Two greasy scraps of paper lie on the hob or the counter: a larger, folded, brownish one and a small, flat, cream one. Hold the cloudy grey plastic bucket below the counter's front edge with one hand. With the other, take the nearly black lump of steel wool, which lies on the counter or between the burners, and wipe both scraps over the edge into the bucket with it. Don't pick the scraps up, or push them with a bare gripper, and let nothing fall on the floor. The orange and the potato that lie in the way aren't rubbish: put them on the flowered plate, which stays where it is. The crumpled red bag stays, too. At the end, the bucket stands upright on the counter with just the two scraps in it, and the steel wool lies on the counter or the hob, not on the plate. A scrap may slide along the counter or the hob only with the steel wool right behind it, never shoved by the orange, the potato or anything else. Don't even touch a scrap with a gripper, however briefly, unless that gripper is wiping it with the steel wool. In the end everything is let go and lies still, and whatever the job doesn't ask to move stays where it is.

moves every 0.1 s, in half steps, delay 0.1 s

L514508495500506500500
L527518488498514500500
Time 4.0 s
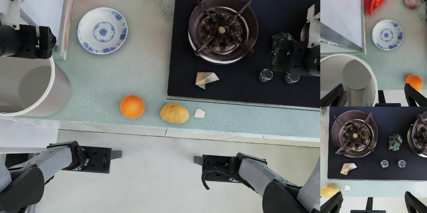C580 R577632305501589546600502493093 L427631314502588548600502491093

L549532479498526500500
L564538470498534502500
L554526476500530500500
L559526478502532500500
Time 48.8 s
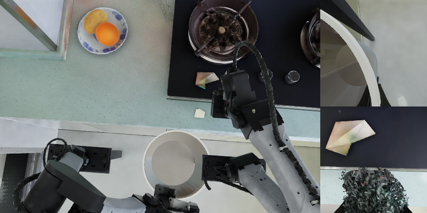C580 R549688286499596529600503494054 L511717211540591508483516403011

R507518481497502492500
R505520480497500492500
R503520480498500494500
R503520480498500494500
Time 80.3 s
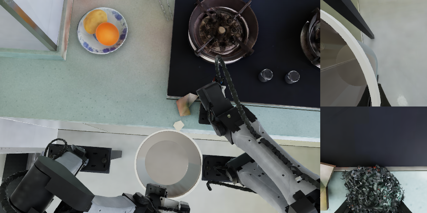C580 R543701283505596527599498489053 L504717212540591508483515403011

R461490511502534504500
R461492509502530502500
R457492509502520502500
R453492509502512502500
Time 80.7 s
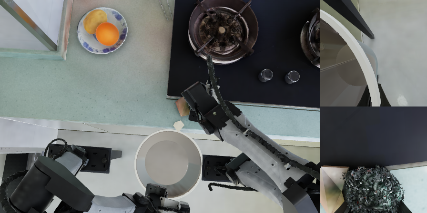C580 R535701284507596527597499478053 L504717212540591508483515403011

R449492510502506500500
R447492510500502500500
R445492510
R447492510500500500500
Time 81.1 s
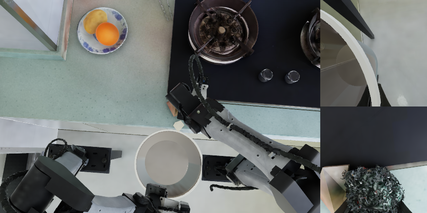C580 R526701285506596527598500478053 L504717212540591508483515403011

R448492508
R448492506502498500500
R450494505502490498500
R454494505502482498500
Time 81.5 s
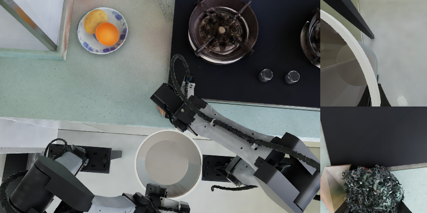C580 R517701285505596528598500482053 L504717212540591508483515403011

R468494506500486498500
R470494506500482498500
R470494506500482498500
R468494504500480500500
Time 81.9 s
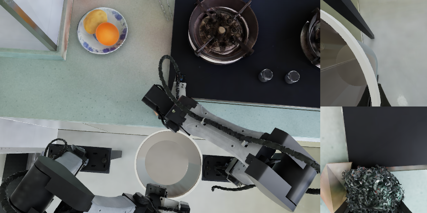C580 R512701286504596528599500488053 L504717212540591508483515403011

R470496504500480500500
R476496504500484500500
R476496502500484500500
R474496502498484500500
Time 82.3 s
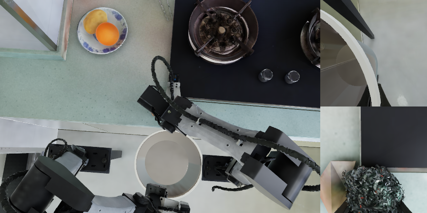C580 R509701286502596529600499495053 L504717212540591508483515403011

R474496502498484500500
R476496502498486500500
R482496501498488502500
R486496501498492502500
